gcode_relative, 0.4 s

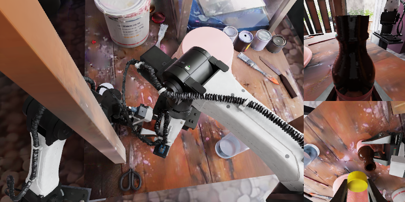R 234 -22 181, 1 -1 -100, 27 96 0, 30. L 248 8 44, -15 -99 -8, -99 15 -2, 49. Camera 51 18 718, 39 5 -92, 12 -99 0

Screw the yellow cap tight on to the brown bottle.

T1 G91 G1 X4.4 Y6.1 Z-7.0 A-0.6 B0.5 C0.0 S0.0
T2 G91 G1 X-1.0 Y1.0 Z-4.8 A1.0 B1.8 C0.0 S6.4
